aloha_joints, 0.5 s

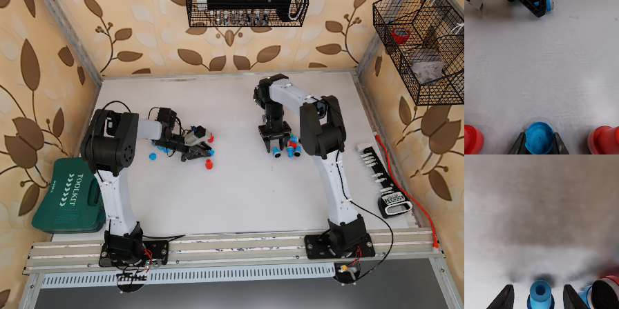R joints 22 139 116 -89 -3 12, 347 -152 17, -37 -8 -93, 17 -98 2, 45. L joints -11 120 63 -18 59 71, 345 91 14, -3 -87 -49, -100 3 2, 25. Camera -174 10 831, 52 -1 -85, -3 -100 -1
[-0.197, 2.096, 1.108, -0.313, 1.033, 1.238, 0.24, 0.388, 2.434, 2.030, -1.546, -0.061, 0.211, 0.44]

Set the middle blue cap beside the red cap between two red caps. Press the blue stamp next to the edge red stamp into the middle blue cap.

[-0.197, 2.095, 1.108, -0.313, 1.033, 1.238, 0.19, 0.383, 2.435, 2.010, -1.528, -0.071, 0.194, 0.43]
